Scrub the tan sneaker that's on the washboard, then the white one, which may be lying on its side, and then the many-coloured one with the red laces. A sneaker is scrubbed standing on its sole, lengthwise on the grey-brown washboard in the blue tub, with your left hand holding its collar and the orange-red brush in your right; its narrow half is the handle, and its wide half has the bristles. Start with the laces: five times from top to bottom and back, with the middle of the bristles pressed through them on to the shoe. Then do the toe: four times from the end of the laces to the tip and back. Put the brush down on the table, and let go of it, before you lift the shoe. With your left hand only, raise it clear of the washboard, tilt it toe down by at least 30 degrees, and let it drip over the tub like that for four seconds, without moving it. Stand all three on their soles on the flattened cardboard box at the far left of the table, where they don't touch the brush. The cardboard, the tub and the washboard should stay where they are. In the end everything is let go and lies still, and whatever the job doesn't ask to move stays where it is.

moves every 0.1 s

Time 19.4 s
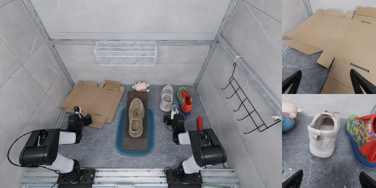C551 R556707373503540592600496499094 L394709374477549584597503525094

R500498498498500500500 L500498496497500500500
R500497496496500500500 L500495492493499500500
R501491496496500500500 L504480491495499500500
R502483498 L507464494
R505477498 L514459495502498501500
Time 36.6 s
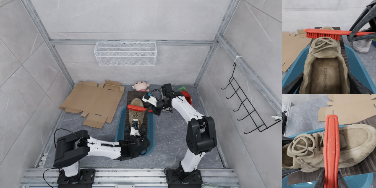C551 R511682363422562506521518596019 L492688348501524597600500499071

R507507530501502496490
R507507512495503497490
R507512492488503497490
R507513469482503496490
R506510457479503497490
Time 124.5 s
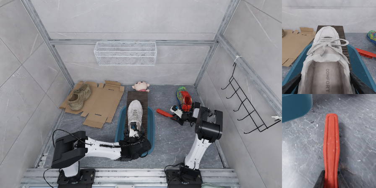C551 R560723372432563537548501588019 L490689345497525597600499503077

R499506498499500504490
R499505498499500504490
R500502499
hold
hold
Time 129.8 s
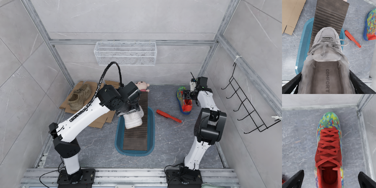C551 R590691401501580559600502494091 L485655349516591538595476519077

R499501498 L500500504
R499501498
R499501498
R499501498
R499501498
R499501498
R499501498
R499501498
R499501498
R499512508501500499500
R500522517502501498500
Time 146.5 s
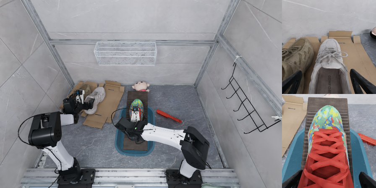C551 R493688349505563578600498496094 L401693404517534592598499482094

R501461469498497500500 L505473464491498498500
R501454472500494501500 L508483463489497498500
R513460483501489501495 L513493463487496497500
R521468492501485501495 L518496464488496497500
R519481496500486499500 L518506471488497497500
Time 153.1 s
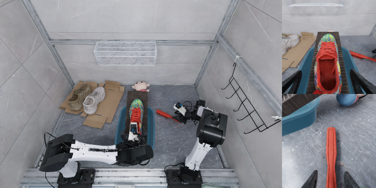C551 R563712370429560538549503587044 L491676336501524597600500500094

R499519507501502497500 L507515512499502497500
R499519507501502497500 L508514512499502497500
R498521504 L507516514
R496521502498501498500 L506514514498502498500
R494521500 L504514514
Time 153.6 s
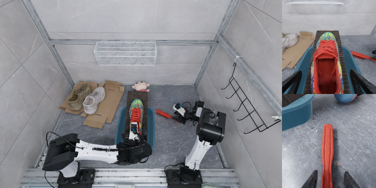C551 R563717373430559539550502586044 L491681339501523597600499499094

R494521499497501498500 L504514513
R496515498498501498500 L505510509
R497513498498501498500 L505508507498502499500
R497514498498501498500 L505508507
R496516497497501498500 L503510508
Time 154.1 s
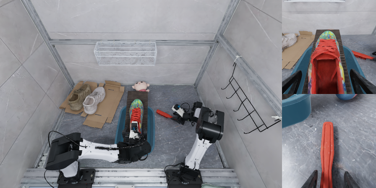C551 R562720373430559539550502587044 L491683341501523597600499499094

R495517496497501498500 L502512509
R495516496497501498500 L502512509498501500500
R497513496497501498500 L503509507
R498510497497502498500 L504506505
R498509496497502498500 L503504504498502498500
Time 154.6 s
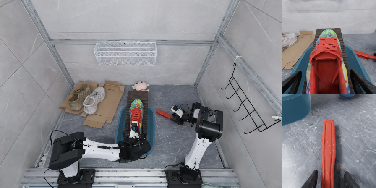C551 R561722373429559539550503587044 L491686343500523597600501500094

R498508496497501498500 L503504504498502498500
R498508496497501498500 L503504504498502498500
R498508496497501498500 L503504504498502499500
R499508496498501498500 L502503503
R500505497 L502503501
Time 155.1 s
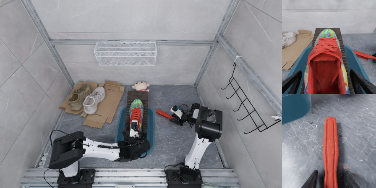C551 R560724372430561538550504586044 L491686344501524597600500499094

R501502500 L501502500
hold
hold
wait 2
R498500501
R497500502
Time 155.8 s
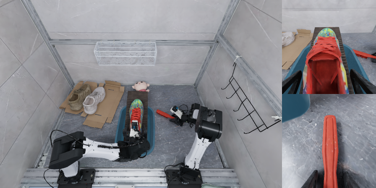C551 R560725372431561538551504586044 L492687344502525597600500498094

R497501501
R498501501
R500501500499500500460 L500500500500499500460
R500501499499500500460 L500500500500499500460
R500501499499500500477 L500500500500499500460
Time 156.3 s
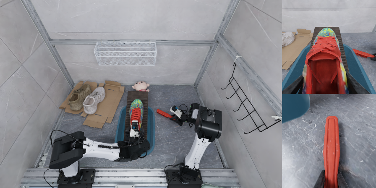C551 R560725373431561538551503586019 L492687344502525597600500498063

R500501499499500500482 L500499500500500500460
R500501499499500500482 L500499500500500500460
R500501499499500500482 L499499500500500500460
R499493497498500501490
R498485494496500501490
R497472493496500501490
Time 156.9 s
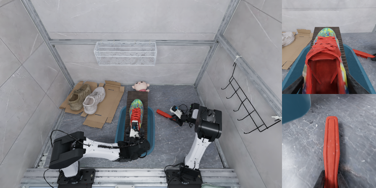C551 R559725372431562537551505586019 L492687344502525597600500498063

R497459493497501501490
R496447496
R495441499
R493442498
R491445495501501501490
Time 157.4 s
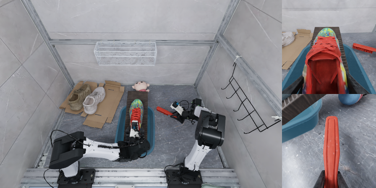C551 R557709369431563535551508585019 L492687344502525597600500498063

R490447493
R490446492500501500490
R491445493
R491445492500501500490
R491445492
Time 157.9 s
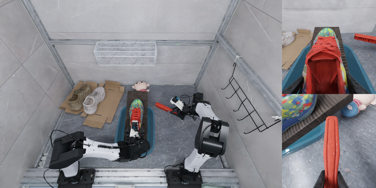C551 R554694367431563535552509585019 L492687344502525597600500498063

R491446491
R489447489501502500490
R487447488
R483451485502503500490
R480454484502504500490
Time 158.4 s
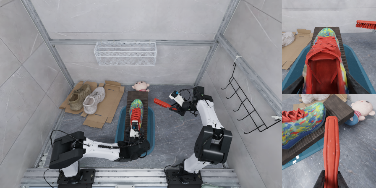C551 R549678364431564534552511584019 L492687344502525597600500498063

R476463481502505500490
R474469480502505500490
R472479477501505500490
R472488476500506500490
R472492477500506500490
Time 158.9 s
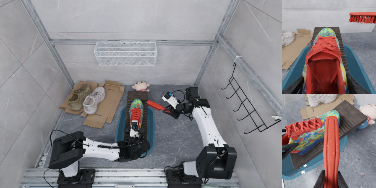C551 R537670354433566534554513583019 L492687344502525597600500498063

R473491480502507501490
R473489482503507501490
R473489482504507501490
R471488483505503502490
R473489485505501502490
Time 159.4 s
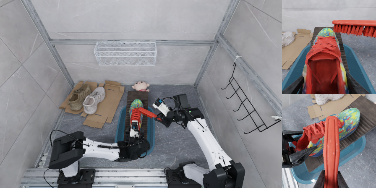C551 R522671341434569531555516582019 L492687344502525597600500498063

R481488493506501503490
R483491498507497503490
R484493500507493504490
R483493500508491504490
R482493500507489505490
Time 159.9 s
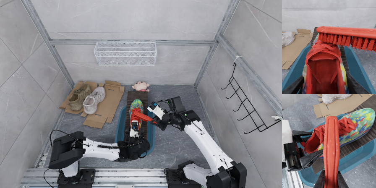C551 R516672337432569526550517585019 L492687344502525597600500498063

R485492501507490505490
R486492503507490506490
R487492504508489506490
R486493504508488506490
R486493504507488506490
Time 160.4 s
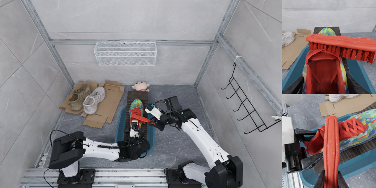C551 R514674336430568519543519588019 L492687344502525597600500498063

R486492504507488506490
R488491503507490506490
R491489501507492505490
R493488501506494505490
R494488500506495504490
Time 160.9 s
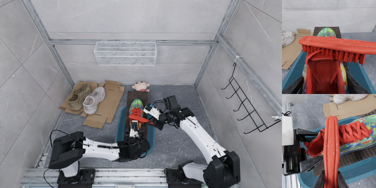C551 R512675337427567516536518591019 L492687344502525597600500498063

R494488501505495504490
R494488501505496504490
R495488501505497504490
R496489502504498503490
R497490503504499503490
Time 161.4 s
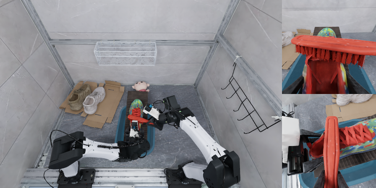C551 R511674336425565514532518593019 L492687344502525597600500498063

R498491504504500502490
R499494503503500501490
R500496502
R501497501
hold
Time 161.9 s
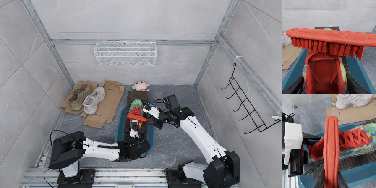C551 R510673337424563515532516594019 L492687344502525597600500498063

hold
hold
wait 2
R500504499501496500490
R499508498502492500490
R499515508504493499490
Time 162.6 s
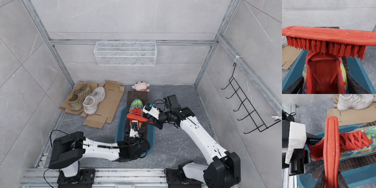C551 R510672337423563515529513595019 L492687344502525597600500498063

R499524519504496499490
R501526533503498499490
R503524541
R503519536
R503513539500500499490
